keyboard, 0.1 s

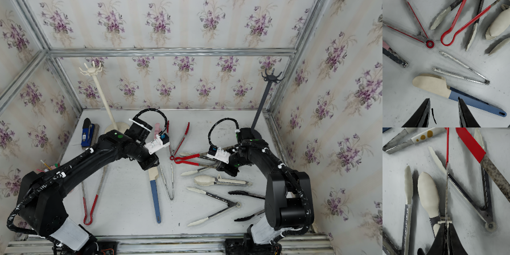R 135 791 438, -52 84 14, 30 3 95, 4. L -139 731 436, 34 90 25, 59 0 -81, 36. Camera 891, 1 76 65, 100 -2 0

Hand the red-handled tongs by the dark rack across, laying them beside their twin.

R> a11 q3 x4 L> x1
